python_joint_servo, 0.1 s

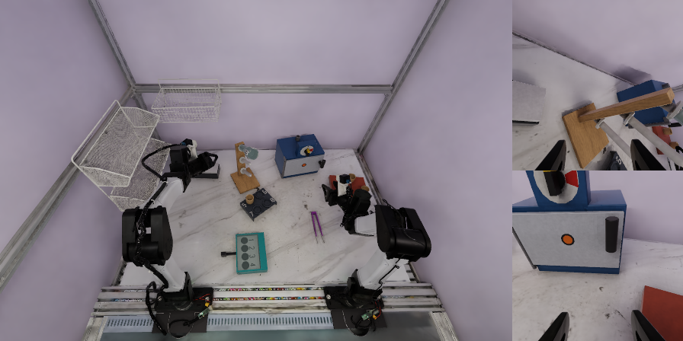R joints -9 100 28 58 -26 -4, 424 -288 102, 93 30 -23, 31 -95 -3, 54. L joints 2 98 70 -3 30 -31, 495 239 199, 76 -47 -44, -7 -74 66, 52. Camera -120 54 882, 63 -1 -78, -1 -100 1
right.servo_j([-0.159, 1.746, 0.491, 1.015, -0.457, -0.070])
right.gripper.move(0.054)
left.servo_j([0.043, 1.713, 1.225, -0.054, 0.516, -0.541])
left.gripper.move(0.052)

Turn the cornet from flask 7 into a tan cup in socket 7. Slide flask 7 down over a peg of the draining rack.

right.servo_j([-0.334, 1.675, 0.425, 1.056, -0.534, -0.088])
left.servo_j([0.053, 1.595, 1.032, 0.267, 0.342, -0.364])
